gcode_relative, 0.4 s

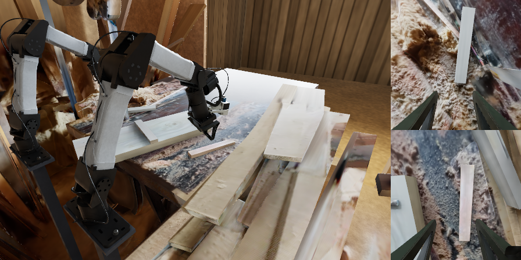R 449 -242 66, 26 -10 -96, -37 -93 0, 72. L 423 303 84, 34 -14 -93, -53 -84 -7, 62. Camera -148 -677 485, 68 56 -48, 63 -77 0

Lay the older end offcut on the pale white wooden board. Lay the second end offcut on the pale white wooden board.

T1 G91 G1 X-3.8 Y-7.1 Z-1.8 A0.2 B0.6 C-0.2 S73.2
T2 G91 G1 X3.4 Y-10.3 Z-8.7 A1.5 B1.1 C-2.3 S62.4
